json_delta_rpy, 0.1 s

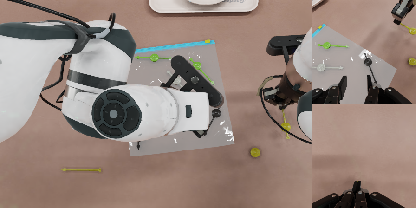R 313 -278 44, 1 -3 -100, 9 -100 3, 2. L 277 -60 95, 34 -39 -86, -74 -68 1, 40. Camera -1 0 865, 35 3 -94, 3 -100 -2

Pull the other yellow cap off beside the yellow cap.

{"right": {"position": {"x": 0.7, "y": -2.3, "z": -0.5}, "rotation": {"roll": -0.1, "pitch": -0.1, "yaw": -9.3}, "grip": 0.00}, "left": {"position": {"x": -9.6, "y": -10.6, "z": -1.4}, "rotation": {"roll": -0.7, "pitch": -0.5, "yaw": -0.2}, "grip": 0.44}}
